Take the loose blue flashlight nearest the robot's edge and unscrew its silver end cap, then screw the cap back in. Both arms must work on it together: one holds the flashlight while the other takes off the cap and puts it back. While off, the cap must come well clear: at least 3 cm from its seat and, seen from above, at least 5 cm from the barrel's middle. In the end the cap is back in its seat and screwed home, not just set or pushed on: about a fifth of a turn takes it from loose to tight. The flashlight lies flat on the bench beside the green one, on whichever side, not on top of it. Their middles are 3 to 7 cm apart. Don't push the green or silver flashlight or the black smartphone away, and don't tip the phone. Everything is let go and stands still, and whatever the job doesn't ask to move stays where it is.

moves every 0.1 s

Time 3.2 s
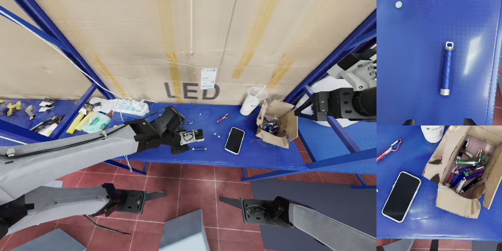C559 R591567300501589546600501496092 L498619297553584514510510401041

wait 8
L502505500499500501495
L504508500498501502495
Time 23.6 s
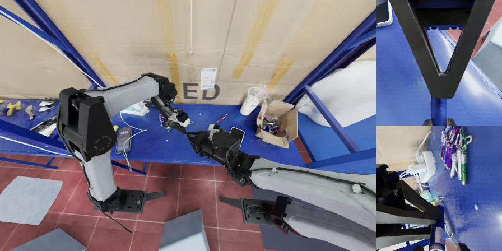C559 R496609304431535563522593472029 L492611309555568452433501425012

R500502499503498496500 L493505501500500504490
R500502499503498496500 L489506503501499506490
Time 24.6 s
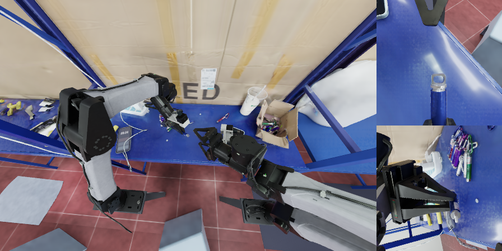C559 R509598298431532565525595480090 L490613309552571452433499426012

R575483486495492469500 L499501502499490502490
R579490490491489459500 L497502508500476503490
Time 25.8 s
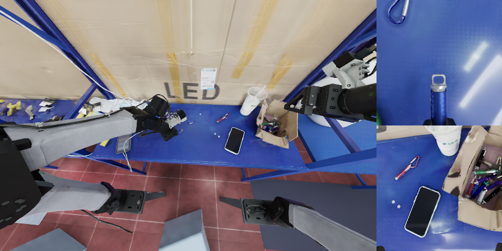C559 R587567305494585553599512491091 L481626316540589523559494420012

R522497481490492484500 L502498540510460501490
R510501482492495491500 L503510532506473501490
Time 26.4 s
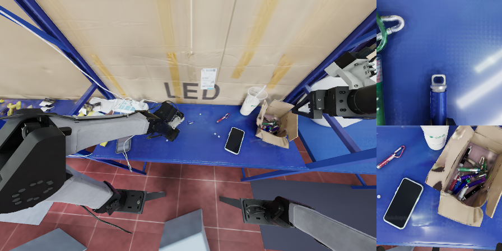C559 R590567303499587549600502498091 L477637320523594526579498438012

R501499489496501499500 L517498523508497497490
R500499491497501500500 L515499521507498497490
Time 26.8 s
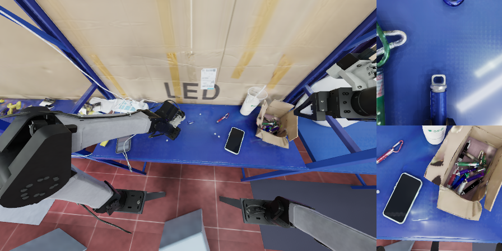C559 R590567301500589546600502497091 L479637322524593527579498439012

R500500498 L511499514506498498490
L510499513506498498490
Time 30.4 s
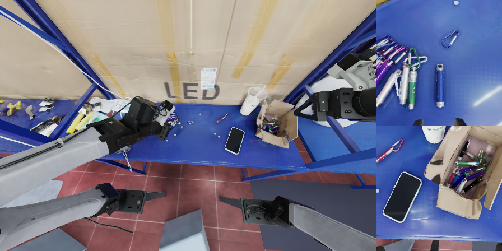C559 R591567300500589546600502497091 L475608317540575554580501440027

L499495498
hold
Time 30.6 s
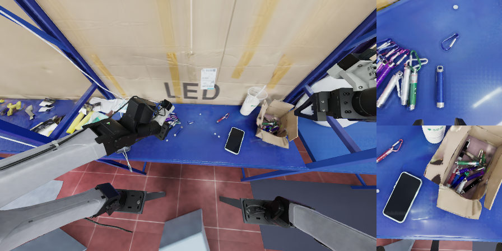C559 R591567300500589546600502497091 L475607317540574554580501440027

L499502499
L500502499
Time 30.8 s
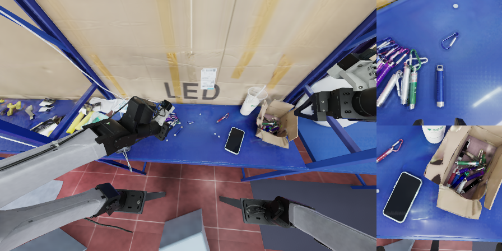C559 R591567300500589546600502497091 L475608317540574554580501440027

hold
hold
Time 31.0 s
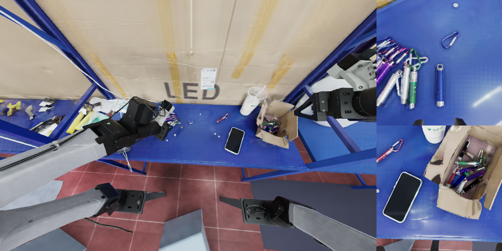C559 R591567300500589546600502497091 L475608317540574554580501440027

hold
hold
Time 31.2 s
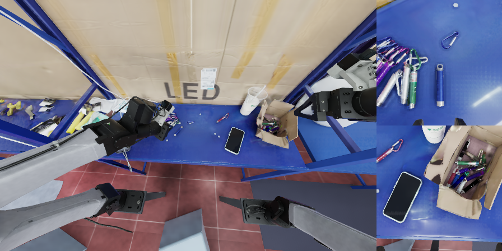C559 R591567300500589546600502497091 L475608317540574554580501440027

hold
hold
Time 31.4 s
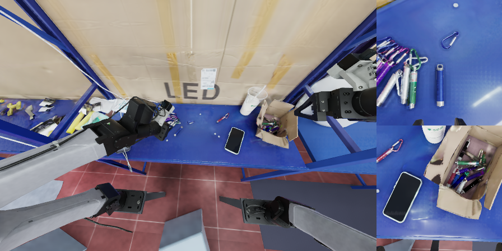C559 R591567300500589546600502497091 L475608317540574554580501440027

hold
hold
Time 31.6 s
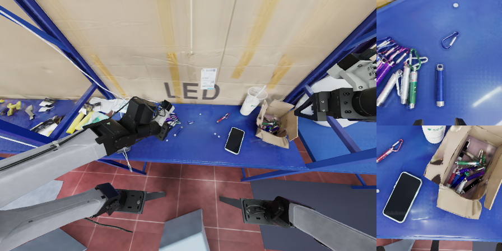C559 R591567300500589546600502497091 L475608317540574554580501440027

hold
hold
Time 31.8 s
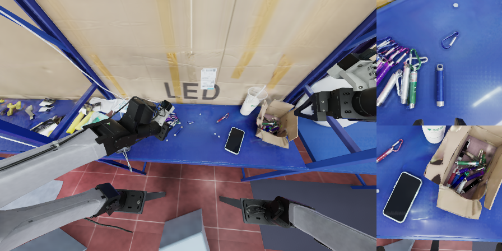C559 R591567300500589546600502497091 L475608317540574554580501440027

hold
hold
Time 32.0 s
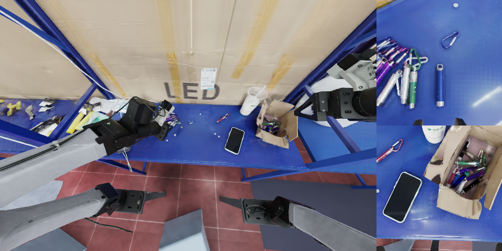C559 R591567300500589546600502497091 L475608317540574554580501440027

done
